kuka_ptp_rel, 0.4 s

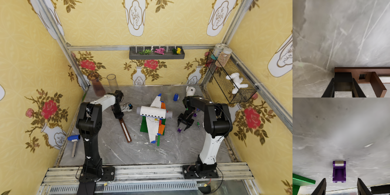R joints 3 113 74 -69 -14 38, 275 -250 41, -31 24 -92, -62 -79 1, 47. L joints -12 122 86 -55 1 53, 382 217 27, 0 -3 -100, -91 -42 1, 25. Camera -109 17 849, 64 -1 -77, -2 -100 0

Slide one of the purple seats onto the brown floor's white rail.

R: PTP_REL {A1 0.62, A2 0.51, A3 -2.15, A4 2.88, A5 -0.17, A6 0.60}
R: GRIP(48.1)
L: GRIP(11.6)
